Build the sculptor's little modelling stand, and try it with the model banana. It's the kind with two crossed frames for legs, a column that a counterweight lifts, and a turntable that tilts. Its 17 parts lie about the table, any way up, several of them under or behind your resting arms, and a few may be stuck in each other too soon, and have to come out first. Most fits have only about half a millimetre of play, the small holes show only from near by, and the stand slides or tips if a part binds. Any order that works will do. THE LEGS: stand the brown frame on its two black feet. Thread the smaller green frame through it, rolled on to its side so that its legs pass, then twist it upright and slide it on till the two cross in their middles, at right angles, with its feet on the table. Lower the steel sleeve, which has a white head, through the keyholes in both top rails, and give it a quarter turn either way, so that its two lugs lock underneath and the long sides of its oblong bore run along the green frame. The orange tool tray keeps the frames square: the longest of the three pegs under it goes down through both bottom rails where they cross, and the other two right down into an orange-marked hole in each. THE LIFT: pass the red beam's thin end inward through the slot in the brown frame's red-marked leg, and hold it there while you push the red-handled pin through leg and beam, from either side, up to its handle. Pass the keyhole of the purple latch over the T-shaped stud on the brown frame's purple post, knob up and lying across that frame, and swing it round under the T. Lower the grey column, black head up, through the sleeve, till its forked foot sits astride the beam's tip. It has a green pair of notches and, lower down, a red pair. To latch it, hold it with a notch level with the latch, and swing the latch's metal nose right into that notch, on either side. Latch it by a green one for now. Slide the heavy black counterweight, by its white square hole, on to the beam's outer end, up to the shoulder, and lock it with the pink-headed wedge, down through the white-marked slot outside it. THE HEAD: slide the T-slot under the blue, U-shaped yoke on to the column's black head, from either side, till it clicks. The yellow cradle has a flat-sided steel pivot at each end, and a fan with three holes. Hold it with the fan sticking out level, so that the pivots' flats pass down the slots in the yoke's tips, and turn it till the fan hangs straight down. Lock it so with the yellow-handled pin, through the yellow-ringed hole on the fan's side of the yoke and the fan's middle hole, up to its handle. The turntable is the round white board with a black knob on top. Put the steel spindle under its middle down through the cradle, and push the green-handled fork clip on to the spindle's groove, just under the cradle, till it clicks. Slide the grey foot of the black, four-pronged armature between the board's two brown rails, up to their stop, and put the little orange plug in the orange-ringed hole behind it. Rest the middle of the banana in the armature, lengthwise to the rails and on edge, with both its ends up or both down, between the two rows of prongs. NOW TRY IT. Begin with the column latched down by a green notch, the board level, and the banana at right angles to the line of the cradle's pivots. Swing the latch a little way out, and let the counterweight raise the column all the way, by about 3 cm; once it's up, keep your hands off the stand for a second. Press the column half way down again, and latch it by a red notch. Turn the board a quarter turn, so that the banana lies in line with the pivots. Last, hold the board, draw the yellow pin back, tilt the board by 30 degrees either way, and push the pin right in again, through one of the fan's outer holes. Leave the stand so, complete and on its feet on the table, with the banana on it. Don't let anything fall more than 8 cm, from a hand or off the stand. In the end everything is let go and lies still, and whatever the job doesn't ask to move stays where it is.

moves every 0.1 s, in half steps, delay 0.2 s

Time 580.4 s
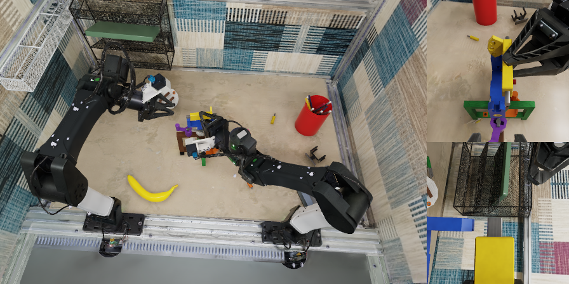C560 R494674373438504578496400502026 L473666372586549510512499401023

R497496518502504506490
R497496518502504504490
R501490514504504506490
R505484510504504506490
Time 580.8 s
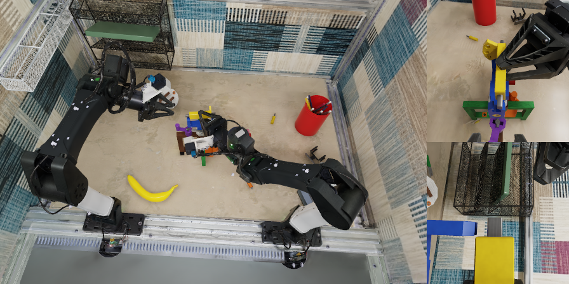C560 R493676374438504579496400503026 L473666372586549509512499401023

R505484508504502506490
R504486506504502504490
R504486506
R502490504
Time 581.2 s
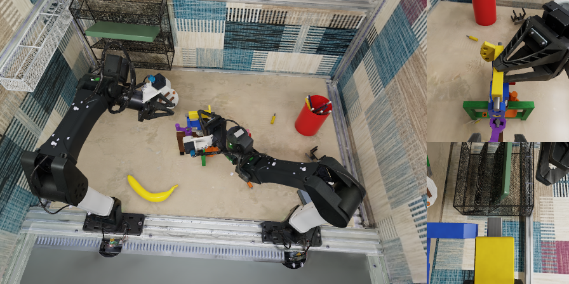C560 R493676375439503579497400502026 L473666373586549510512499401023

R502492504
R502496502
hold
hold
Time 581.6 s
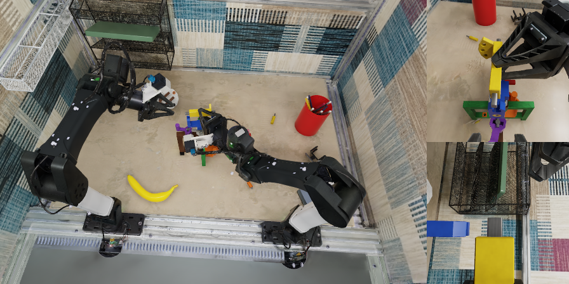C560 R493674376439501579499400501026 L473666373586549510512499401023

hold
R500504500500498502490
R500508498500494502490
R500510498500494502490
R498512494500494500490
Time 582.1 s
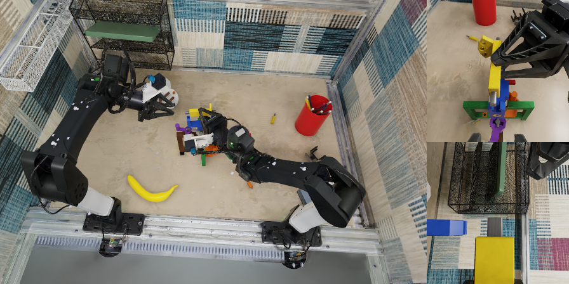C560 R493674376440501580499400500026 L473666373586549510512499401023

R495514492498494500490
R495516490498494498490
R495518490496494498490
R497520492496494496490
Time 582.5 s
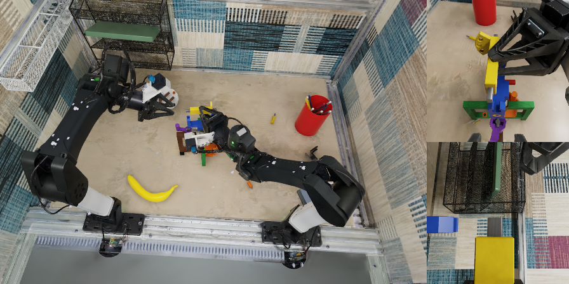C560 R494673377440498580501400499026 L473666373586549510512499401023

R497520492496496496490
R500518494
R500512498
R500506498
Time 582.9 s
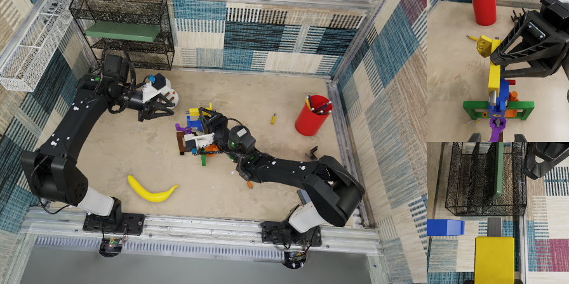C560 R493674376438499578500400499026 L473666373586549510512499401023

R500504500
hold
hold
hold
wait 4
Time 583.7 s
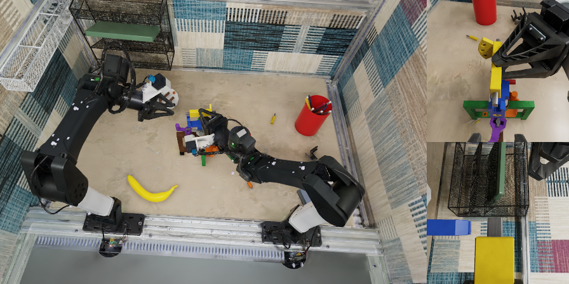C560 R493675376438500578500400500026 L473666373586550510512499401023

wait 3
R500500500
R498502500
R498502498
R498506498
R500508500502500502490
R500510500
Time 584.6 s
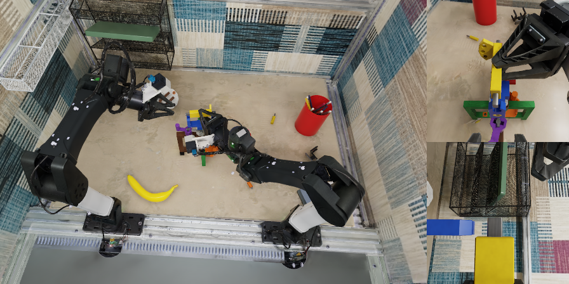C560 R493675376438501578499400501026 L473666373586549510512499401023

R500508500
hold
R500490500504500504490
R500486500504500504490
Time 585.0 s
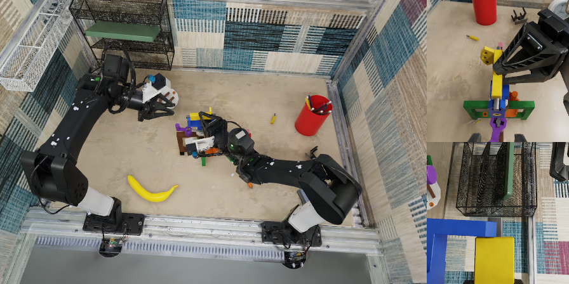C560 R493679376438503578498400502026 L473666373586549510512499401023

R498486500
R498486500
R498486500504498504490
R498486500
R498488500
R500492500
R500494500
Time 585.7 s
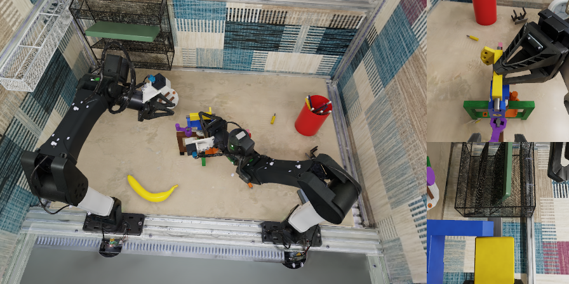C560 R493679375437501578499400501026 L473666373586549510512499401023

hold
hold
hold
R500506502
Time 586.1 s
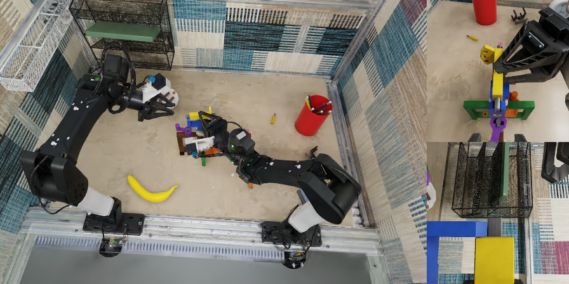C560 R493678375437500578500400500026 L473666373586549510512499401023

R500512500
R500518500
R500524500498502498490
R502528500
R502528498
R502526498
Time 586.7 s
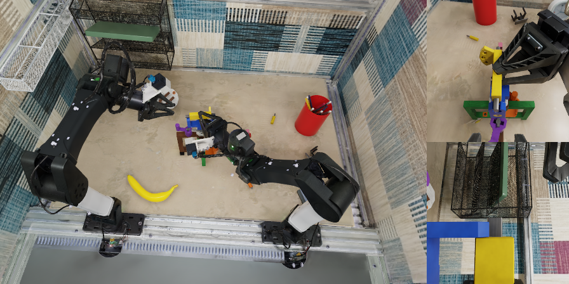C560 R493678376437499578501400499026 L473666373586549510512499401023

R502518498
R502512500
R502512498
R502512498
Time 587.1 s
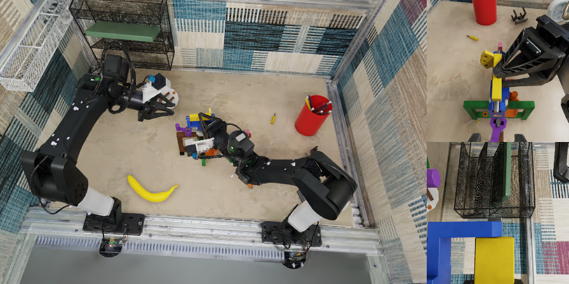C560 R493680376437500578500400500026 L473666373586549510512499401023

R502512498
R502512500
R502510500
R502506502
R502504502
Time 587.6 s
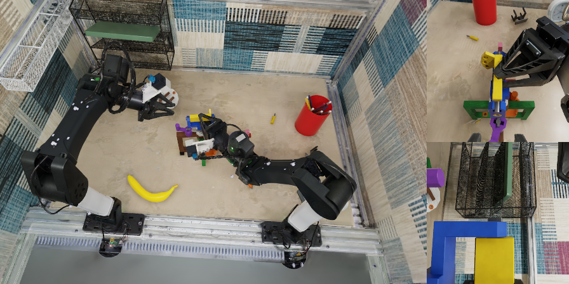C560 R493681375437500578500400500026 L473666373586549510512499401023

R502504502
R502504502
R502504502
R502504500
hold
hold
R500504500
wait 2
R500502500496500500490
R500502502492498501490
R500502502490498499490
R500502500486498499490
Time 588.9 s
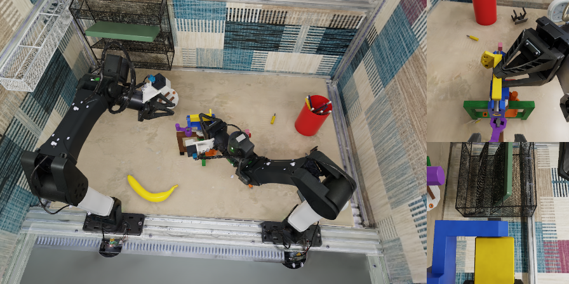C560 R493681376437500578500400500026 L473666373586549510512499401023

R498500498484498497490
R496500500484498497490
R496500500484498497490
R496500500484498497490
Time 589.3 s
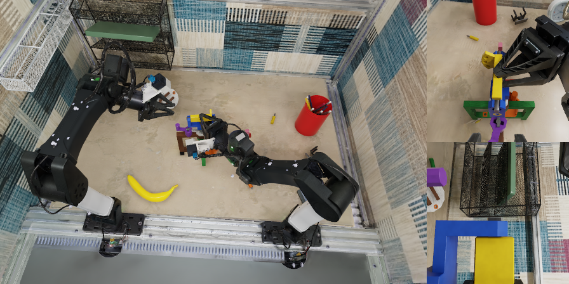C560 R494681375438503578501400505026 L473666373586549510512499401023

R498502498482496497490
R498502498482496495490
R498502498482496495490
R498502498482496495490
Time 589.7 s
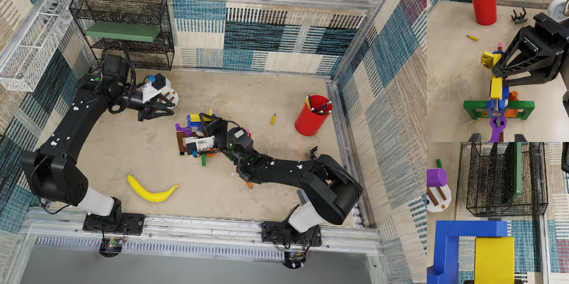C560 R494681376438508578500401511026 L473666373586549510512499401023

R498502498482496497490
R498502498482496497490
R498502498482496497490
R498502498482496497490
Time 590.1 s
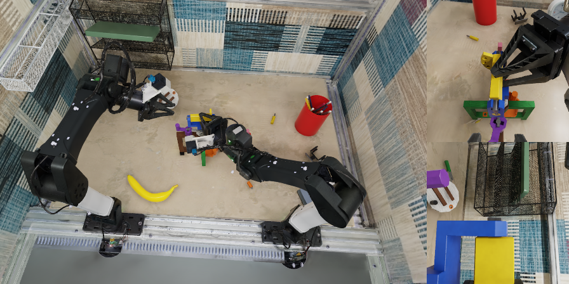C560 R494681376438514577500402518026 L473666373586549510512499401023

R498502496482496495490
R500502496480496496490
R500502496480496498490
R500502496480494498490
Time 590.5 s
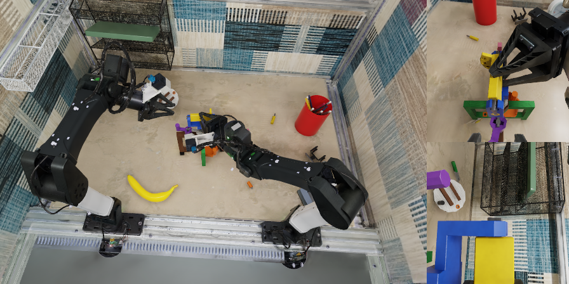C560 R493681376439520577499403524026 L473666373586549510512499401023

R500502496480494498490
R500502494480496498490
R500502494480496498490
R500502494480496498490
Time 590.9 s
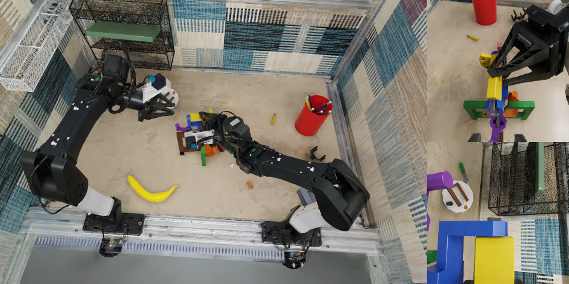C560 R493681376439525575498405531026 L473666373586549510512499401023

R500502494480494498490
R499502492478494498490
R499502492478494498490
R499502492478496498490
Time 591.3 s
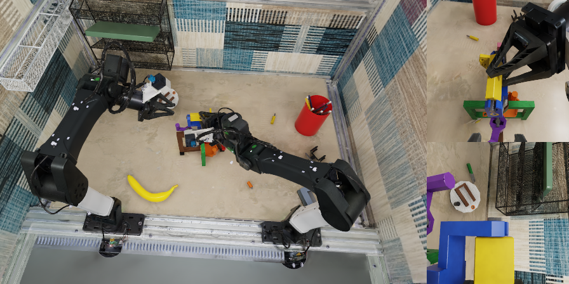C560 R493681376439531573498407537026 L473666373586549510512499401023

R499502492478496498490
R499504492478496498490
R499504492478494498490
R499502492478494498490
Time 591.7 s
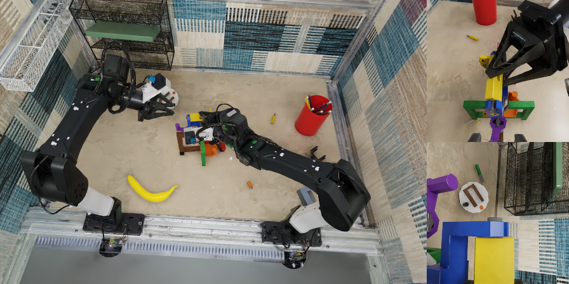C560 R493681376439537570497411545026 L473666373586549510512499401023

R500504494478494498490
R500504494478496498490
R500502496478496498490
R500502496476496498490
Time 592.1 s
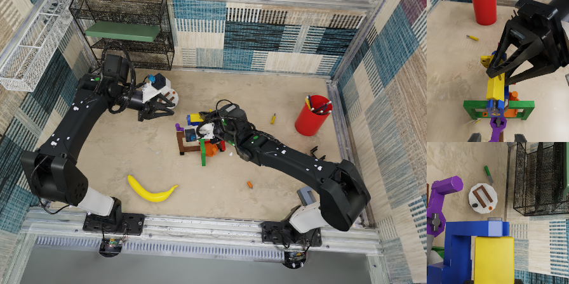C560 R494681375439543566496415552026 L473666373586549510512499401023

R500504496476496498490
R500504496478496498490
R500504494482496497490
R500504494488496497490
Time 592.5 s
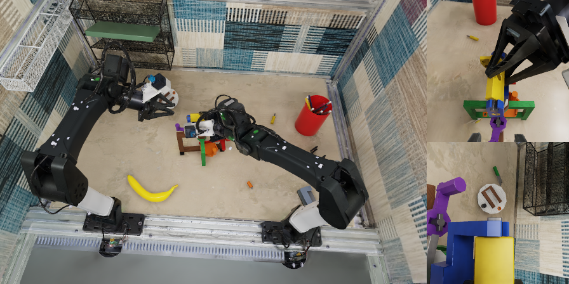C560 R494681376439550562495420560026 L473666373586549510512499401023

R500504494490496499490
R500502496492496499490
R500502496492496499490
R500502496494498498490
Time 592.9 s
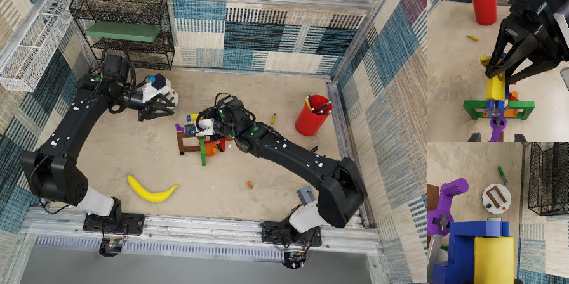C560 R494681375440552560495422563026 L473666373586549510512499401023

R500502496
R500502498494498498490
R500502498490498499490
R500502498486500499490
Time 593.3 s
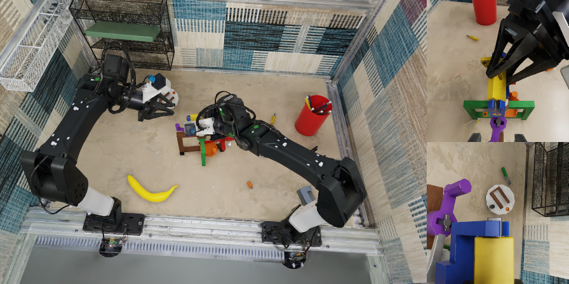C560 R494681375439554558494424565026 L473666373586549510512499401023

R500502498484500499490
R500502498482500497490
R500502498482500497490
R500502496482500499490
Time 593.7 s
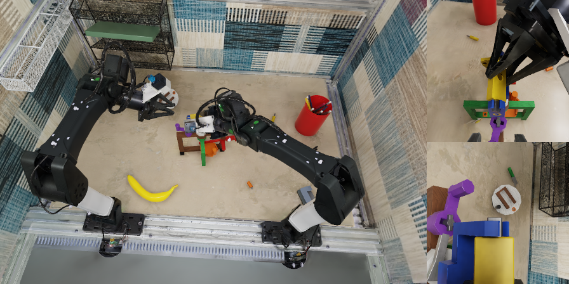C560 R494681375440559554493429570026 L473666373586549510512499401023

R500504496482500499490
R500502496482500499490
R500502496482500497490
R500504496482498497490
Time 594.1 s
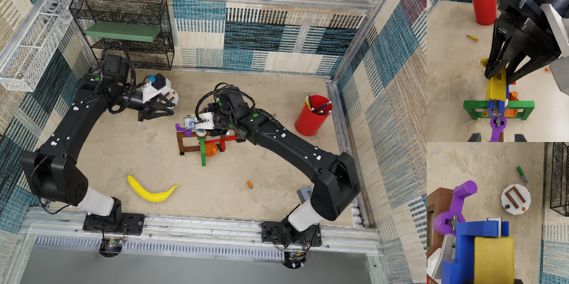C560 R494681375440564548493436576026 L473666373586549510512499401023

R500502496482498499490
R500502496482500499490
R500502494482500499490
R500504494480500498490
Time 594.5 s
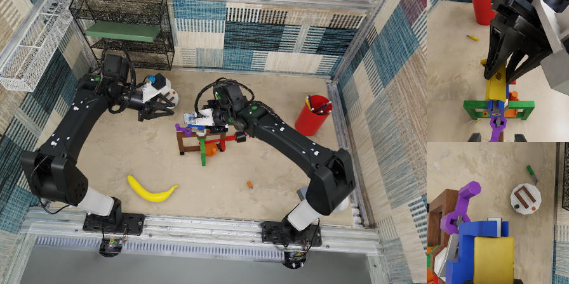C560 R494681375441569542492443582026 L473666373586549510512499401023

R500504496480500498490
R500504494480498498490
R500502494482498499490
R500504494482498499490
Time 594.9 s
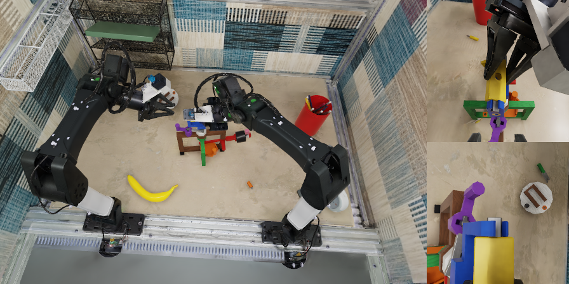C560 R494681375442573535492452587026 L473666373586549510512499401023

R500504494482500499490
R500504494480500498490
R500502494480500498490
R500502494480498498490
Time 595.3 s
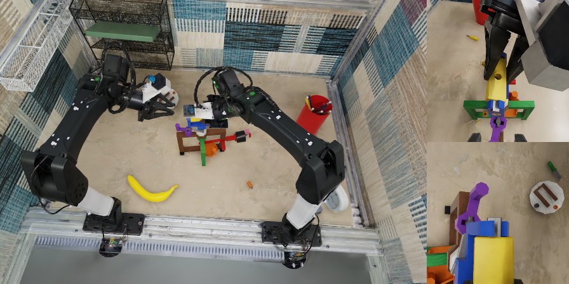C560 R494681375442577528491460591026 L473666373586549510512499401023

R500502494482498499490
R500504494482498499490
R500502494484498499490
R500502494482498499490
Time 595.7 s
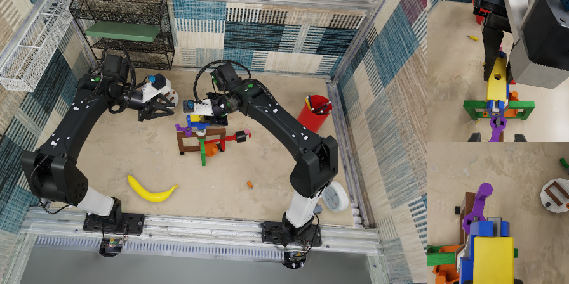C560 R494681375443580520491469595026 L473666373586549510512499401023

R500502494482498499490
R500502494482500499490
R500504494484500499490
R500504494484498499490
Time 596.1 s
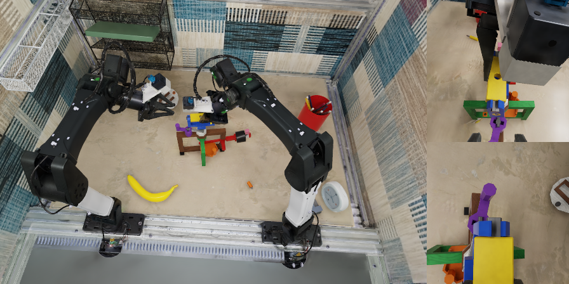C560 R494681375444582513491478597026 L473666373586549510512499401023

R500502494484498499490
R500502494484498497490
R500502494484498497490
R500504494484498499490
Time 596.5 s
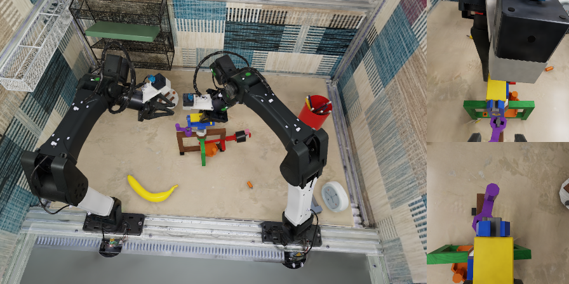C560 R494681375444583507491486598026 L473666373586549510512499401023

R500504494484498499490
R500502494484498499490
R500502494486498499490
R500502494486498499490
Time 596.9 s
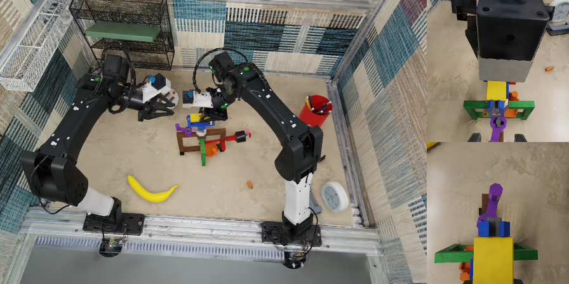C560 R494681375445584500490493599026 L473666373586549510512499401023

R500502494486498499490
R500502494490500499490
R500502494492498501490
R500502494
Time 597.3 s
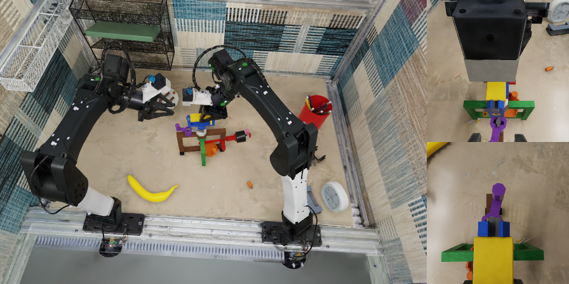C560 R494681375446584495490500600026 L473666373586549510512499401023

R500502496
R500502496
hold
hold
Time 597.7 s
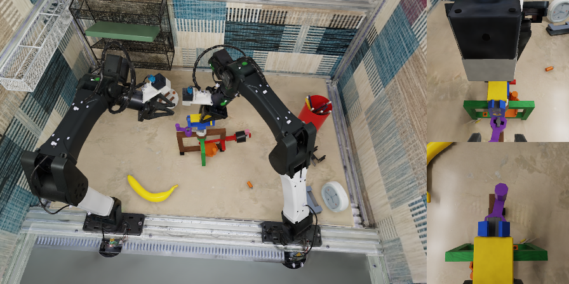C560 R494681374446584493490502600026 L473666373586549510512499401023

R500502498500500500521
R500502500500500500521
R500502500500500500519
hold
hold
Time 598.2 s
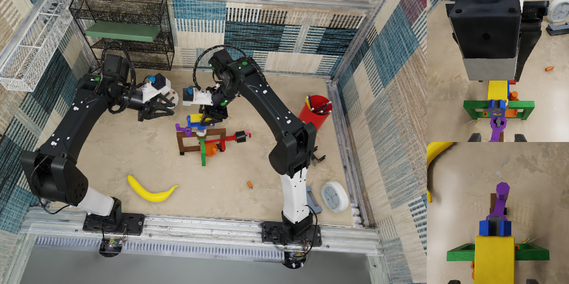C560 R494681374446584492491503600045 L473666373586549510512499401023

hold
R512480501
R524460502
R524460504
R516470499
R505490492
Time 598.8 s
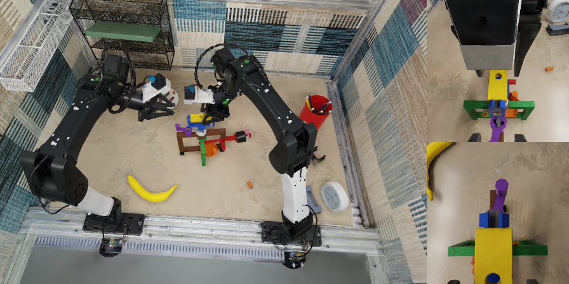C560 R496678375446584493491502600046 L473666373586549510512499401023

R499496490
R498496494
R496494496
R496492498
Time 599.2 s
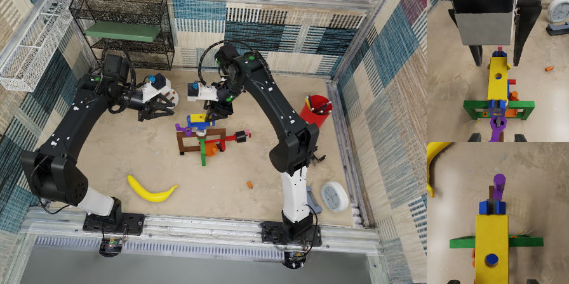C560 R498677375446584493492503600046 L473666373586549510512499401023

R498492498
R498496498
hold
hold
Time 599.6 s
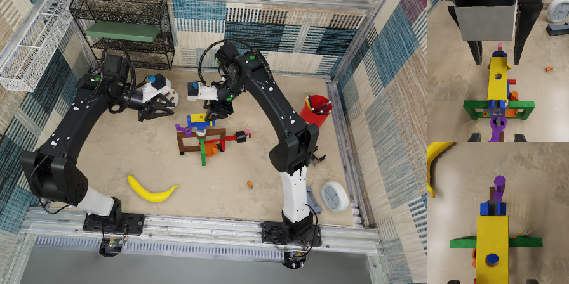C560 R498676375446584493491502600046 L473666373586549510512499401023

R513484511502508500500
R528468524506518502500
R545462533506530500500
R561466537504542496500
R571472532499548492489
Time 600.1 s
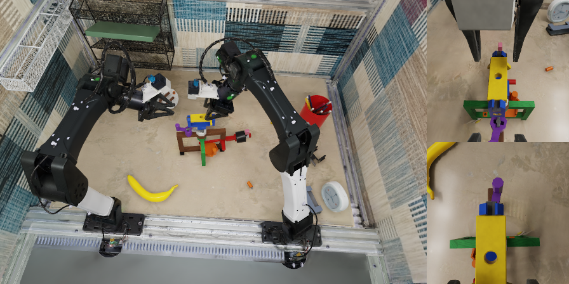C560 R499674376445583495494502600046 L473666373586549510512499401023

R574474526497552488489
R574486522495554486493
R574498520491556485500
R574510516487556483500
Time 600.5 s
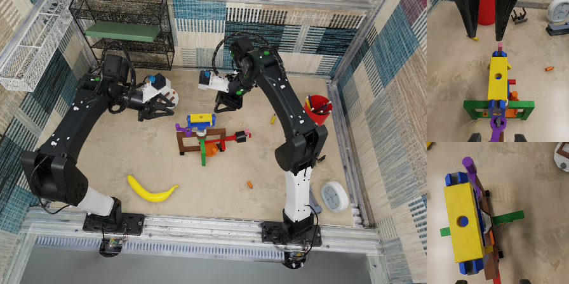C560 R506672381446584502511505599036 L473666373586549510512499401023

R572512518488556481500
R570514520491556483500
R570514522493556483500
R570514528495558484500
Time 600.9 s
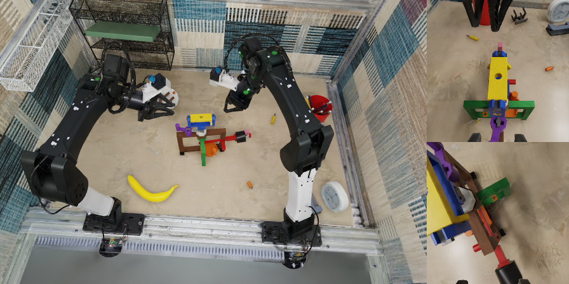C560 R516676383455589506539514591035 L473666373586549510512499401023

R569514537499560484500
R569518539501560486500
R567518541503560486500
R568520543505560486500
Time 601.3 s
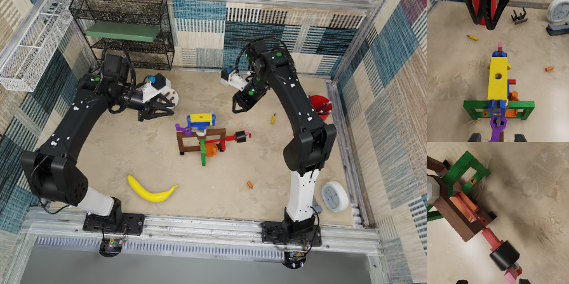C560 R525682387464593508561517577035 L473666373586549510512499401023

R568520545507560485500
R570524545507562485500
R572524544509562485500
R572526546511562485500
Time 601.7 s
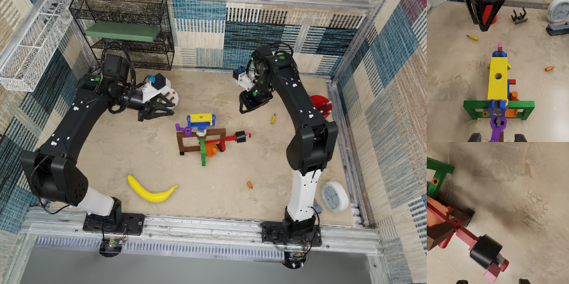C560 R533690391473595511580516557035 L473666373586549510512499401023

R572528544511562485500
R574530544511562487500
R576532544511562487500
R578538544511562485500
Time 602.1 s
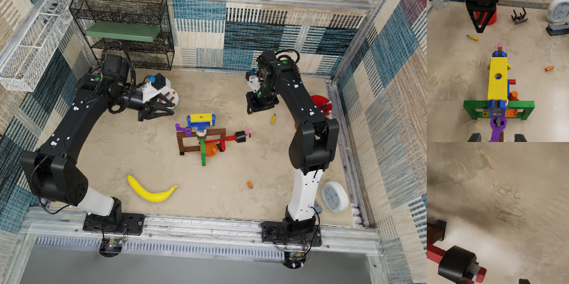C560 R542698396482597515594512533035 L473666373586549510512499401023

R576542542511562485500
R575550538511560485500
R573554536511558485500
R559540529509544487500
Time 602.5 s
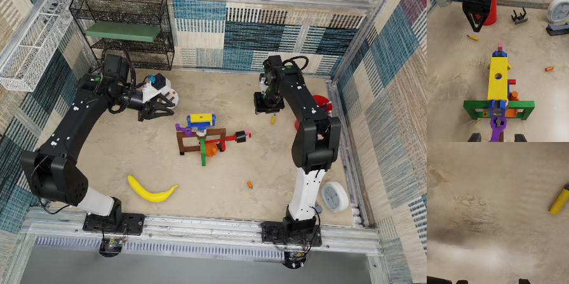C560 R551705400490598519599509506035 L473666373586549510512499401023

R553536530509538487500
R548532526509536487500
R550536520507534487500
R543528517505526488500
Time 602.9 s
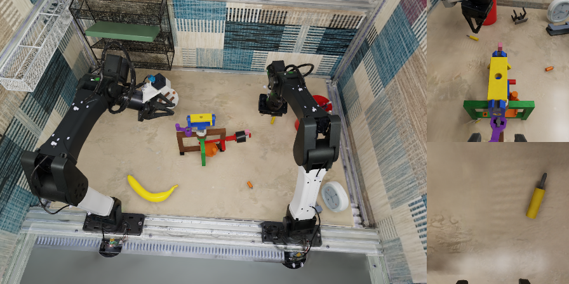C560 R557711403497598522599506487035 L473666373586549510512499401023

R539524515507524487500
R537520515507522487500
R537520511505520488500
R539518511505520488500
